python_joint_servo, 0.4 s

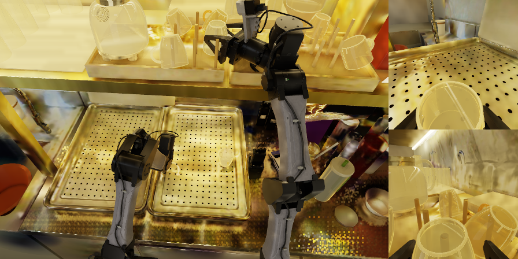R joints 11 113 151 -31 -45 6, 444 -25 622, 55 83 9, 83 -55 -3, 78. L joints -12 130 64 32 -74 -33, 468 302 88, 43 89 -15, 90 -44 -3, 64. Camera -184 -6 940, 67 4 -74, 7 -100 1
right.servo_j([0.190, 1.965, 2.640, -0.541, -0.793, 0.105])
right.gripper.move(0.078)
left.servo_j([-0.202, 2.276, 1.114, 0.558, -1.289, -0.571])
left.gripper.move(0.064)

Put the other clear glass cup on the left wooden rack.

right.servo_j([0.188, 1.955, 2.645, -0.536, -0.806, 0.116])
left.servo_j([-0.202, 2.275, 1.111, 0.574, -1.291, -0.565])
left.gripper.move(0.055)
